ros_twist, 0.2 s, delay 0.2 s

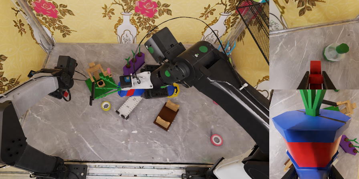R 269 -23 270, 17 46 -87, 95 16 27, 48. L 353 392 114, 25 66 -71, 96 -25 11, 22. Camera 10 -9 726, 49 3 -87, 2 -100 -2

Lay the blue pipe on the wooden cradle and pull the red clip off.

right_twist: {linear: {x: -0.016, y: -0.075, z: -0.079}, angular: {x: -0.53, y: 0.07, z: 0.48}}
right_gripper: {position: 0.004}
left_twist: {linear: {x: -0.019, y: 0.000, z: -0.049}, angular: {x: -0.02, y: 0.16, z: -0.03}}
left_gripper: {position: 0.011}
